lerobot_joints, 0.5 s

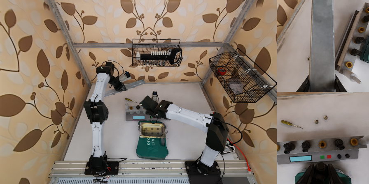R joints 53 102 85 -45 34 49, 332 -19 182, 68 -2 -73, -6 -100 -2, 26. L joints -4 132 144 -85 30 56, 482 186 223, 22 -52 -82, -91 -42 3, 38. Camera -144 71 879, 67 1 -75, 0 -100 -1
{"right_j1.pos": 53.4, "right_j2.pos": 102.5, "right_j3.pos": 85.1, "right_j4.pos": -44.8, "right_j5.pos": 34.4, "right_j6.pos": 48.7, "right_grip.pos": 26, "left_j1.pos": -4.2, "left_j2.pos": 132.0, "left_j3.pos": 144.0, "left_j4.pos": -84.7, "left_j5.pos": 30.3, "left_j6.pos": 56.1, "left_grip.pos": 36}

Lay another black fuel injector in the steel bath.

{"right_j1.pos": 51.3, "right_j2.pos": 109.3, "right_j3.pos": 99.2, "right_j4.pos": -72.3, "right_j5.pos": 11.7, "right_j6.pos": 54.7, "right_grip.pos": 0, "left_j1.pos": -4.2, "left_j2.pos": 132.0, "left_j3.pos": 144.0, "left_j4.pos": -84.7, "left_j5.pos": 30.3, "left_j6.pos": 56.1, "left_grip.pos": 0}
